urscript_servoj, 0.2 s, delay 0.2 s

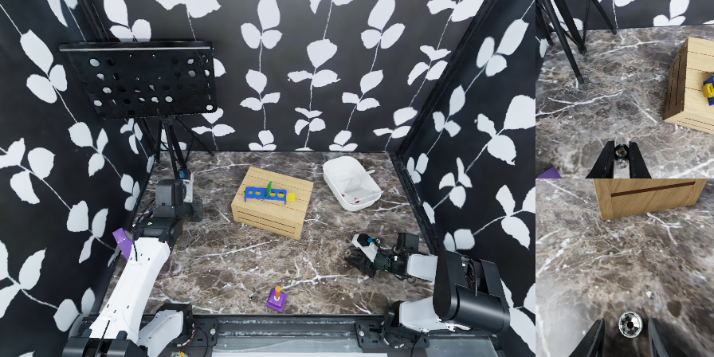R joints -18 82 17 -3 -55 -64, 233 -230 21, 44 72 -54, 85 -53 -2, 42. L joints -3 59 51 -33 -1 0, 318 294 208, 75 -2 -66, -3 -100 0, 12. Camera -120 63 871, 63 0 -78, 1 -100 1
servoj([-0.3109, 1.4281, 0.2915, -0.0597, -0.9599, -1.1200]) # right
rq_move(140) # right
servoj([-0.0494, 1.0293, 0.8879, -0.5675, -0.0121, 0.0014]) # left
rq_move(221) # left

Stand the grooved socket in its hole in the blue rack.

servoj([-0.3109, 1.4295, 0.2914, -0.0597, -0.9599, -1.1200]) # right
rq_move(180) # right
servoj([-0.0476, 1.0280, 0.8879, -0.5672, -0.0107, 0.0013]) # left
rq_move(239) # left
